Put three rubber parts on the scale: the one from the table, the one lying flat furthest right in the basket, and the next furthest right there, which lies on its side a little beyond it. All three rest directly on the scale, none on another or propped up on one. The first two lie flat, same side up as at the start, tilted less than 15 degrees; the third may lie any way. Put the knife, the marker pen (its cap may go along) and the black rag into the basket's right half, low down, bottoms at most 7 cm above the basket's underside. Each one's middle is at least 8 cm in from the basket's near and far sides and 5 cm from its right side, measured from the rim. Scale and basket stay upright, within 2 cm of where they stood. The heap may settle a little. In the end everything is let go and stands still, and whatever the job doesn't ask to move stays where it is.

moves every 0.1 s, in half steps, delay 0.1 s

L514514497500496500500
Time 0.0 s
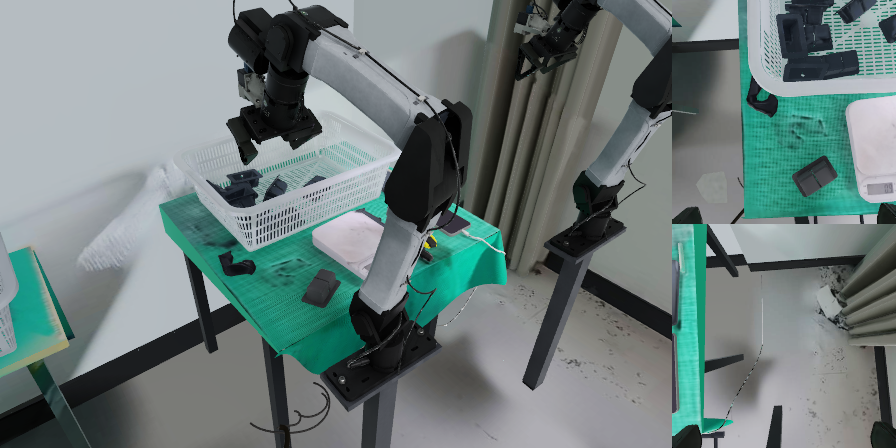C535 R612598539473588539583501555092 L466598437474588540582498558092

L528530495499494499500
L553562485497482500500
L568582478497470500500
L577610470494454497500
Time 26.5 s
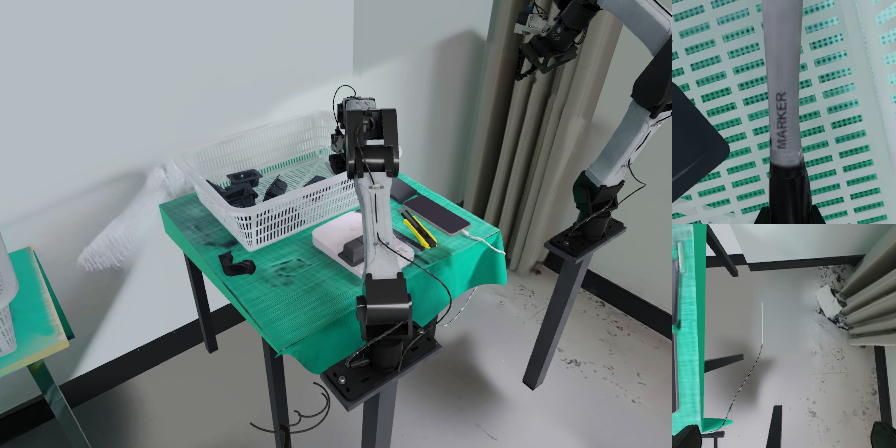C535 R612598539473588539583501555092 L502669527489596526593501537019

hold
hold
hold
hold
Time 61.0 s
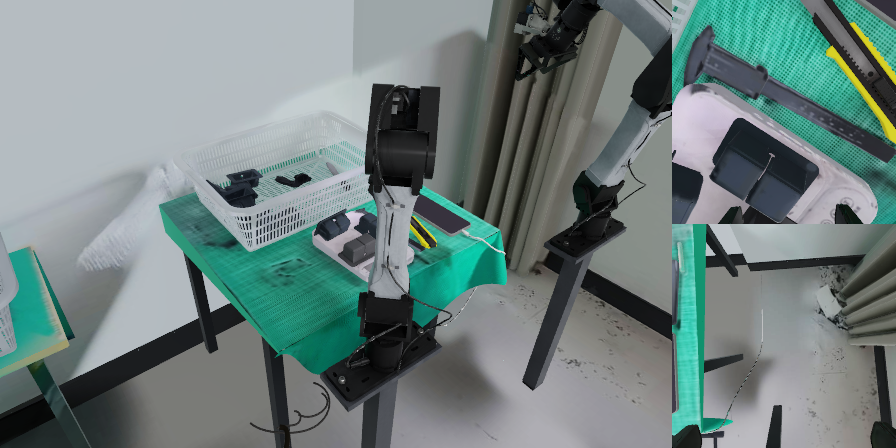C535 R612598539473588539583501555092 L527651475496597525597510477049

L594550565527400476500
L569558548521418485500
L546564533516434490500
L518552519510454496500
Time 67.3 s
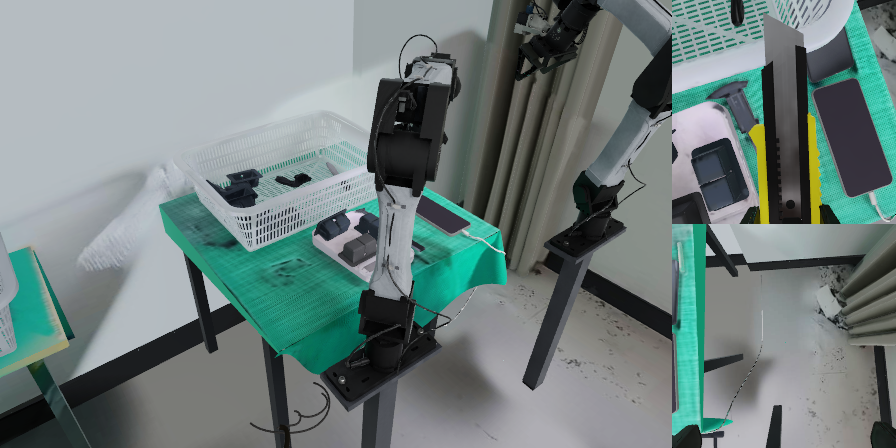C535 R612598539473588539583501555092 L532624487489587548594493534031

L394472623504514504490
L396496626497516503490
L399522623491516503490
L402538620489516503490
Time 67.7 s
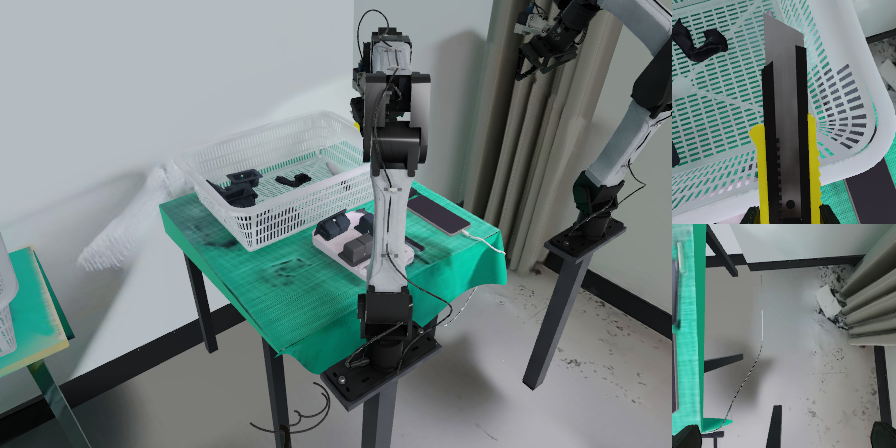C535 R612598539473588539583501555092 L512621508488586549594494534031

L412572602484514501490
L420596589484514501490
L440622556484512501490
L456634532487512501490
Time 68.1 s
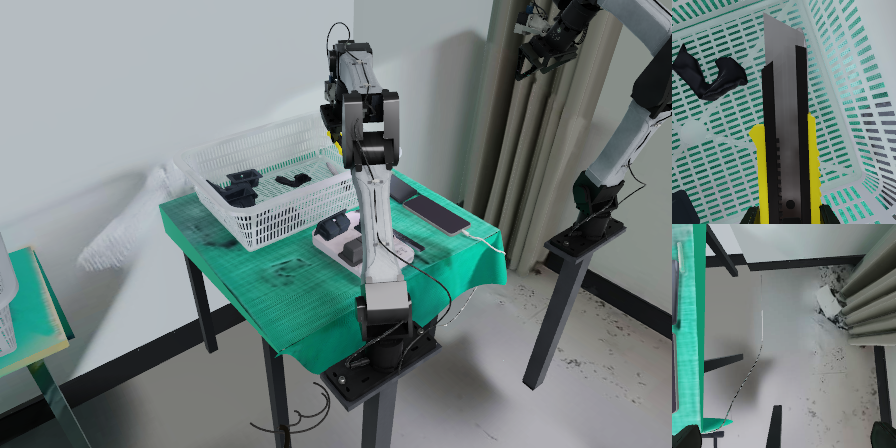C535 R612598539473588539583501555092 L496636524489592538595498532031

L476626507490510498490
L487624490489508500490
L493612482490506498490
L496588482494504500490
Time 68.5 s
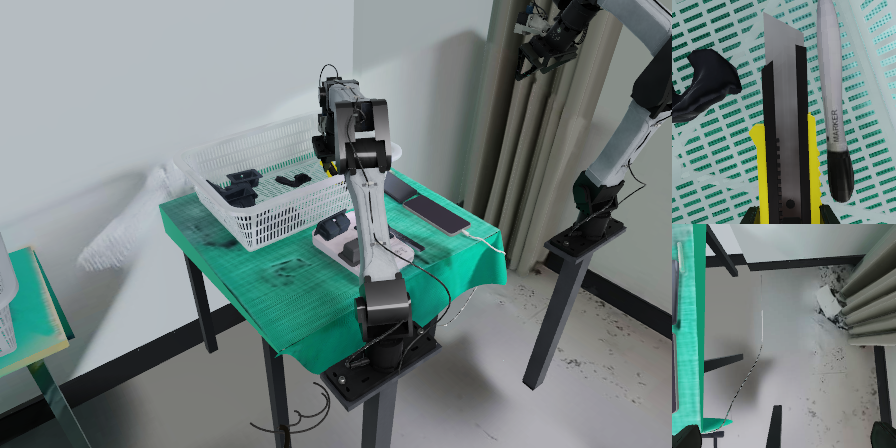C535 R612598539473588539583501555092 L492659527490594533596500529031

L496556487
L494532491
L493508498
L494498500
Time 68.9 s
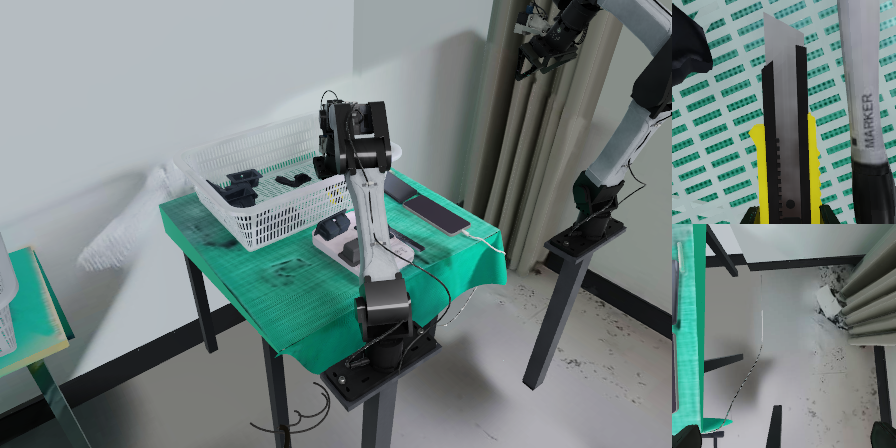C535 R612598539473588539583501555092 L493670525490595531596501528031

L494496500
L494496500
L494496500
L493496498
L493494498
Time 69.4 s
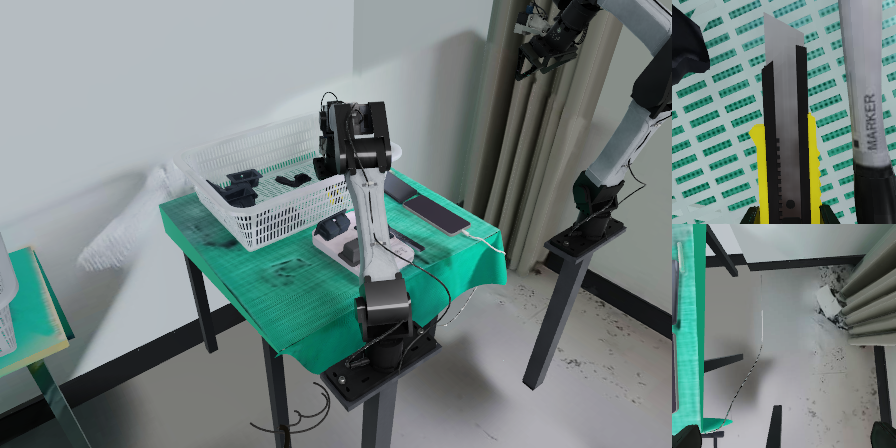C535 R612598539473588539583501555092 L493670525490594531596501527031

L494492500
L496492499
L496492499
L497492497
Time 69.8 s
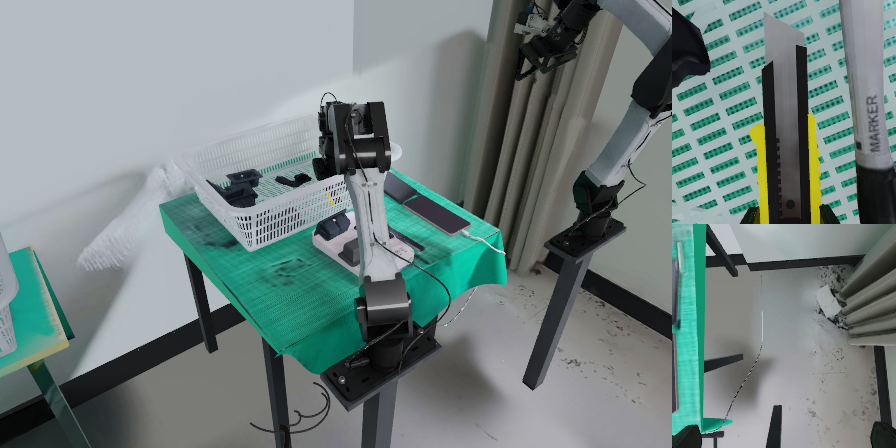C535 R612598539473588539583501555092 L492670525491594532596500527031

L499492499
L500492500
L500492500
L499492501
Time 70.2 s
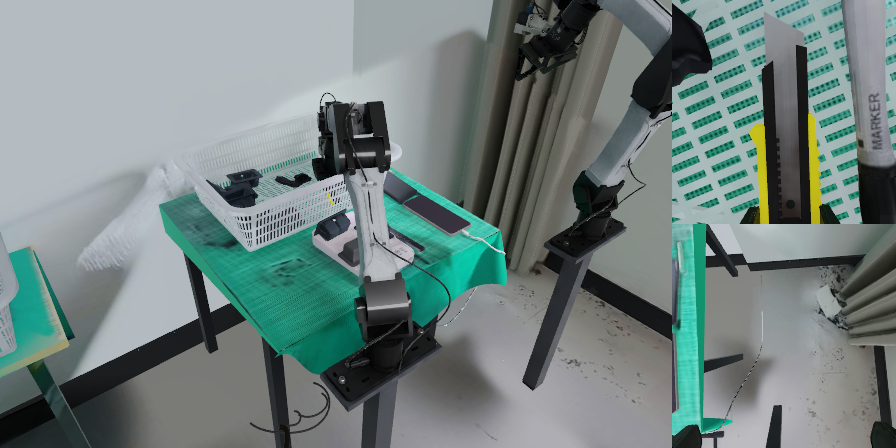C535 R612598539473588539583501555092 L492670524491594532596500527031

L499484504503498500514
L500476508506500500514
L500448511508500500512
L501422513511500500500
L501392507513500502500
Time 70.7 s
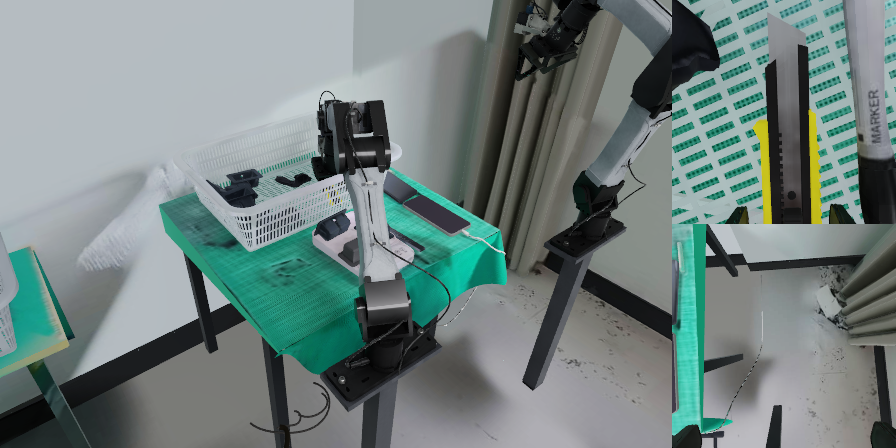C535 R612598539473588539583501555092 L492668524491595531596500527043

L503370503514500503500
L504352496517500503500
L506344492518500505500
L506360489517500503500
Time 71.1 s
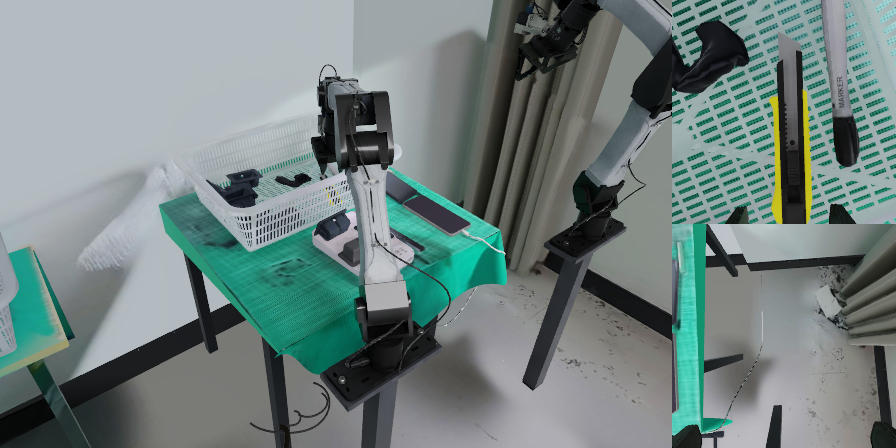C535 R612598539473588539583501555092 L492651520491594533596500527043

L506376492515500504500
L504412496511500503500
L504440501508500503500
L504466507
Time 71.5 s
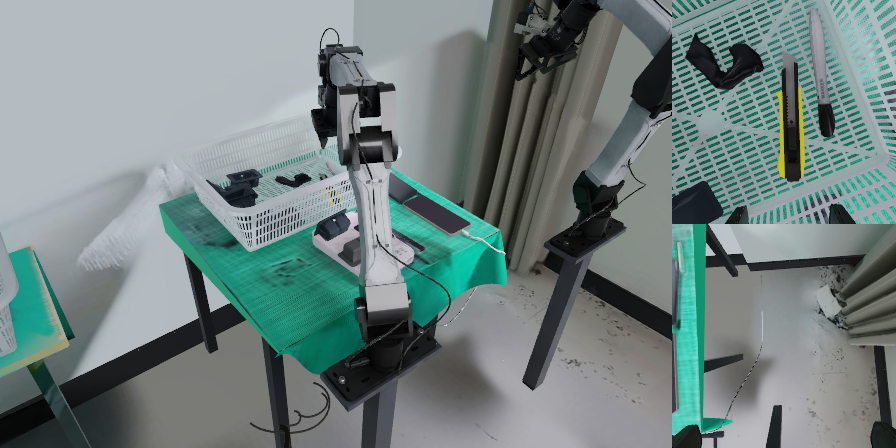C535 R612598539473588539583501555092 L493633517490592538596499527043

L503478509
L503482511
L503484509
L503484511
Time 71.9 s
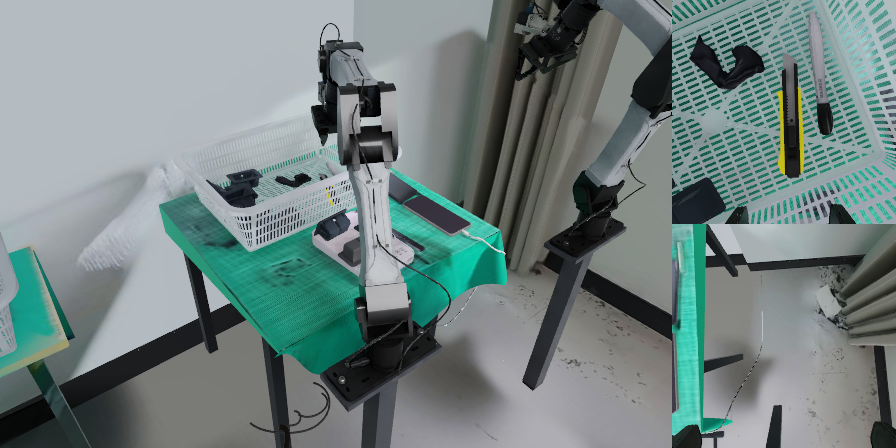C535 R612598539473588539583501555092 L493632517490592539596499527043

L501486510
L503490509
L503502506
L503504503
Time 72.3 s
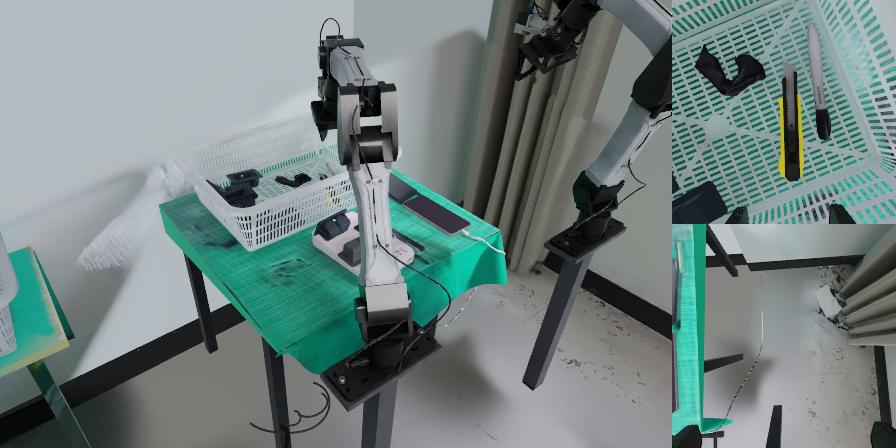C535 R612598539473588539583501555092 L492629518489591541596499527043

L501508501
L500508500
L501508501
L501508501
L501508501
L501508501
L501508501
L501508501
L501508501
L501508501
L500506500
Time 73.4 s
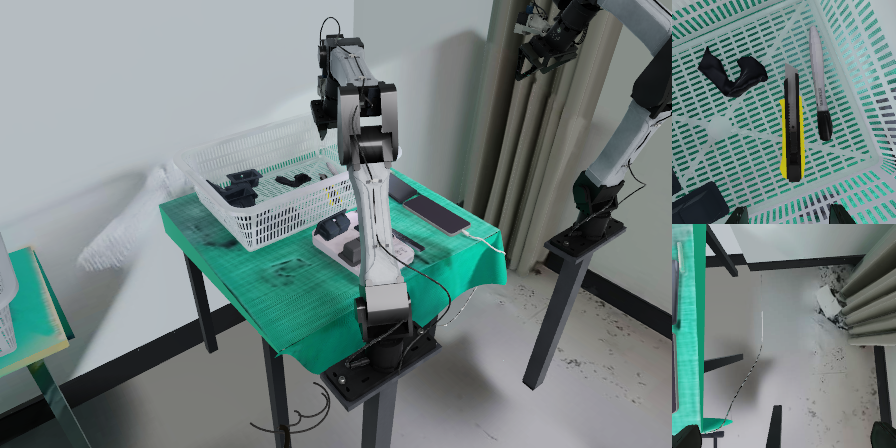C535 R612598539473588539583501555092 L492629518488591541596500527043

L500504500
hold
hold
hold
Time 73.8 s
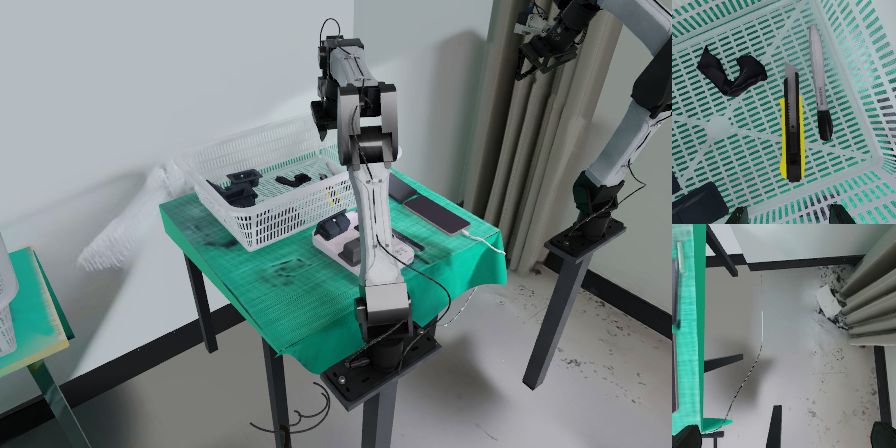C535 R612598539473588539583501555092 L492629518489591541596500527043

hold
hold
hold
hold
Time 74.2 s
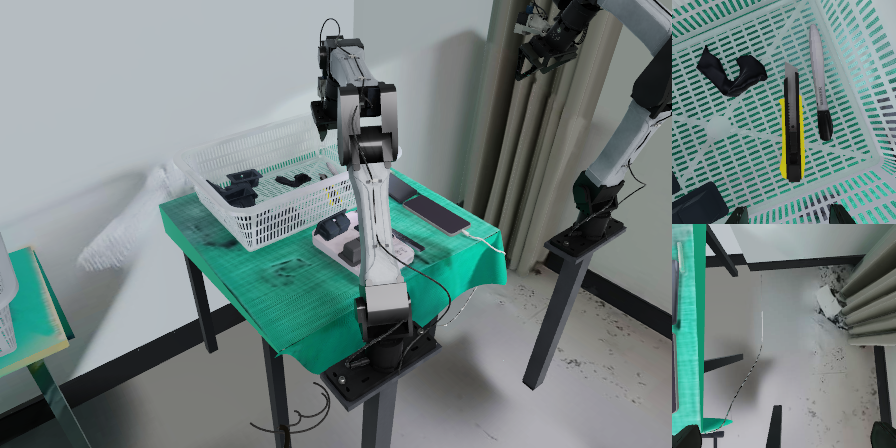C535 R612598539473588539583501555092 L492629518489591541596500527043

done
